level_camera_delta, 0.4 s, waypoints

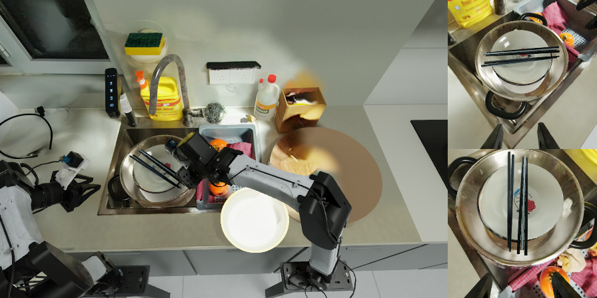R -112 722 385, -49 80 35, 56 -2 83, 60. L -370 674 313, 49 67 55, 76 -1 -65, 35. Camera 1059, 1 84 54, 100 -1 0

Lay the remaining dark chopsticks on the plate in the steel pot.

R506493496500500500501 L500500500500500500499
